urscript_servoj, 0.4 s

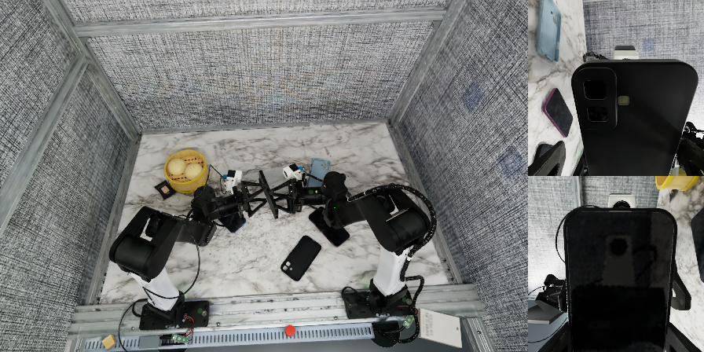R joints 23 109 39 73 -66 91, 292 -7 175, 1 100 1, 4 1 -100, 74. L joints -25 102 31 68 48 -86, 308 22 171, 29 -96 -2, -4 -3 100, 94. Camera -117 21 921, 55 -1 -83, -5 -100 -3
servoj([0.4019, 1.8951, 0.6776, 1.2758, -1.1546, 1.5888]) # right
rq_move(55) # right
servoj([-0.4315, 1.7764, 0.5433, 1.1933, 0.8398, -1.4932]) # left
rq_move(0) # left

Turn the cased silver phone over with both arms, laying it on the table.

rq_move(94) # right
servoj([-0.4315, 1.7882, 0.5742, 1.1981, 0.8303, -1.4893]) # left
